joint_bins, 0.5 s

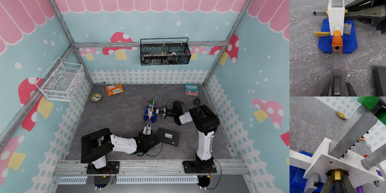R joints 19 117 46 52 -51 -51, 381 -38 72, 31 93 -21, 81 -14 57, 16. L joints -72 94 38 7 -49 -42, 229 19 61, 85 -16 -50, -19 -98 0, 22. Camera -125 46 876, 63 -1 -78, -1 -100 0

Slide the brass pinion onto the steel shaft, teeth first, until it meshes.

118 85 115 88 123 120 83 128 128 128 128 128 128 59
